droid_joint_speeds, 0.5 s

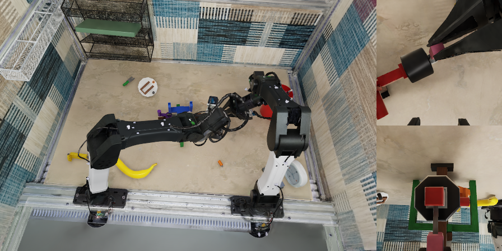R joints 3 109 84 -65 -48 85, 345 -158 130, -6 74 -67, -99 -11 -3, 11. L joints -66 110 89 -30 -22 -46, 268 -124 157, 57 -37 -73, -27 -93 25, 30. Camera -184 -28 946, 49 1 -87, 6 -100 2

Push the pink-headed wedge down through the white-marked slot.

[0.02, -0.03, -0.04, 0.05, 0.03, 0.03, 1.00, 0.00, 0.00, 0.00, 0.00, 0.00, 0.00, 0.67]
